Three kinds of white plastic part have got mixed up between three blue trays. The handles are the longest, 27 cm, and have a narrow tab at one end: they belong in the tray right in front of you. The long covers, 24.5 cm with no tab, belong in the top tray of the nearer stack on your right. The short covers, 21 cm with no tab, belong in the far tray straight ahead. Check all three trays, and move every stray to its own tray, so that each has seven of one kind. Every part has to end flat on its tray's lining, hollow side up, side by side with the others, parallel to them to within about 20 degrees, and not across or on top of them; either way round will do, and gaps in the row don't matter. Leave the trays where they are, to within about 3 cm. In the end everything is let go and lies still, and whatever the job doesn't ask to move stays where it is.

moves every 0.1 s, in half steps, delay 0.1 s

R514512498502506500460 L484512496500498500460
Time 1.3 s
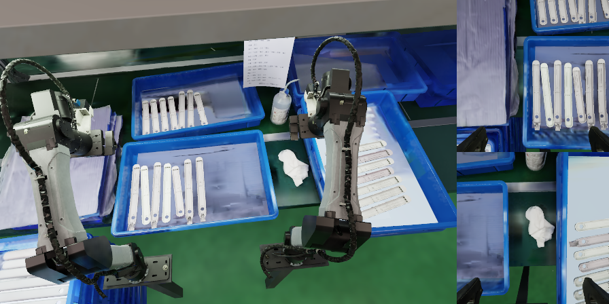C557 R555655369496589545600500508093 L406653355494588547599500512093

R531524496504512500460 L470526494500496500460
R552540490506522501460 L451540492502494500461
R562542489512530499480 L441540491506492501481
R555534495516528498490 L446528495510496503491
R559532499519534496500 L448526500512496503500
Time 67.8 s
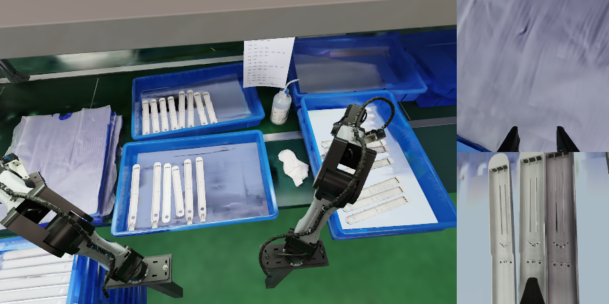C557 R612709393548581533515530406000 L342696344475588541584499555035

R497510459485500504500
R497510459485500504500
R497510459485500504500
R497510459485500504500
R495512461485502506500
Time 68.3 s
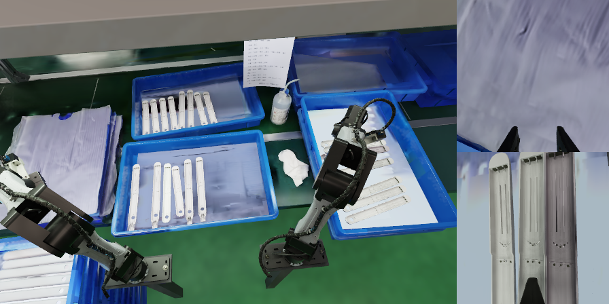C557 R612709393547581534515531406000 L342696344475588541584499555035

R494512467485502504500
R495510473487502505500
R494512481490500503500
R495508491494500501500
R495508495
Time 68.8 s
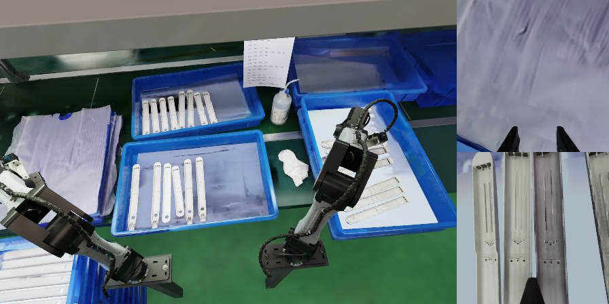C557 R612710388546584529514526404000 L342696344475588541584499555035

R495502505
R507484523509500495500
R508484521509500495500
R510484519509500495500
R510484519508500497500
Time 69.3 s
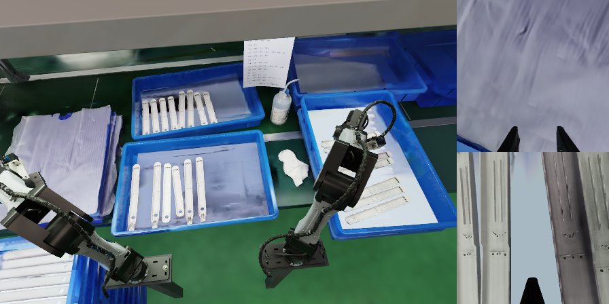C557 R611713385544586525513522403000 L342696344475588541584499555035

R508486517508500497500
R508486515508500497500
R506486513506500497500
R506488513506500497500
R505488513506500497500
R505488511506500497500
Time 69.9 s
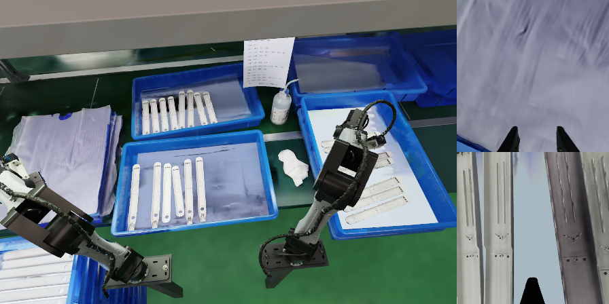C557 R611712386544586526513522403000 L342696344475588541584499555035

R505488509
R503490506
R504492502
R502492502
R502492500
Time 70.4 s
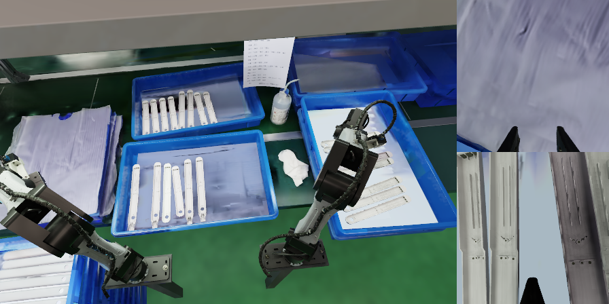C557 R612712387545585528514524404000 L342696344475588541584499555035

R502494500
R500494500
R500480500
R500468500
R504458498
R507454493498500502500
R532460482490496503500
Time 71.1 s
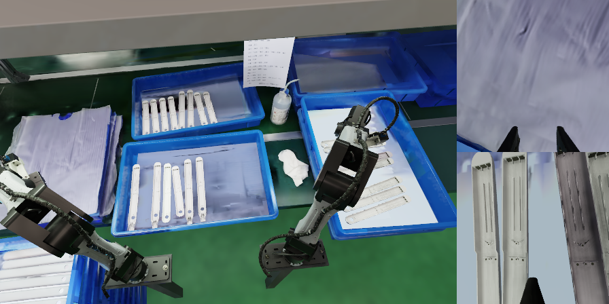C557 R613708389546584529514525404000 L342696344475588541584499555035

R553468474483492506500
R573486466477490507500
R575512463471488511500
R550534468470486514500
R546540467470484516500
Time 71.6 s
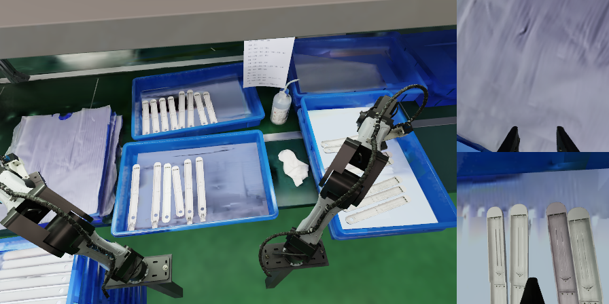C557 R628698387546585526515522404000 L342696344475588541584499555035

R552534468470482514500
R554528472474484513500
R552530470474486513500
R540532473474486513500
R533532476476488513500
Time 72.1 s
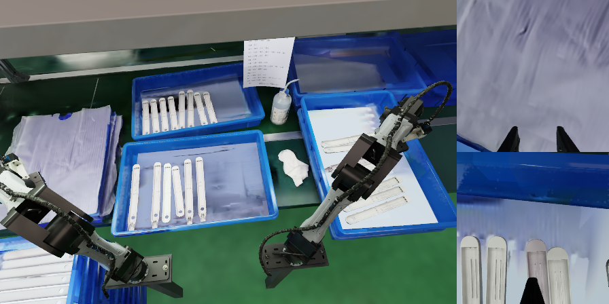C557 R642699384542589519520511403000 L342696344475588541584499555035

R525532477478488513500
R509532479482492512500
R505532478484492512500
R504532480487494510500
R510532485487494510500
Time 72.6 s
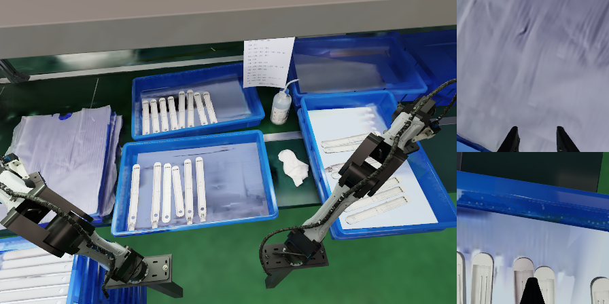C557 R648700382539591514524505403000 L342696344475588541584499555035

R510534485489496511500
R508534485489496511500
R506532485489496511500
R508530485489496509500
R504530486489496509500
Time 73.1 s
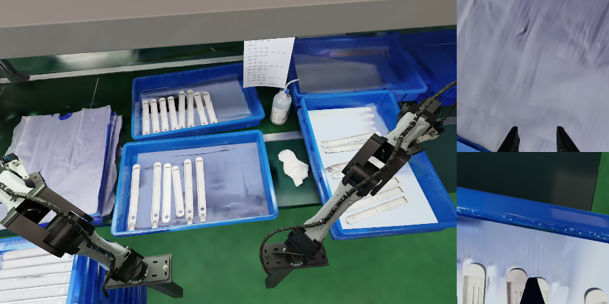C557 R652701381538592512525502403000 L342696344475588541584499555035

R497530488491496509500
R494528487491498509500
R494528487493498509500
R493526489493498507500
R493526489493498507500
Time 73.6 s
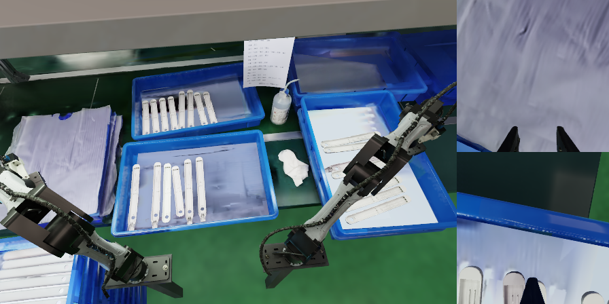C557 R652702380538592511526501403000 L342696344475588541584499555035

R493524491493500507500
R493520493495500505500
R497512496
hold
hold
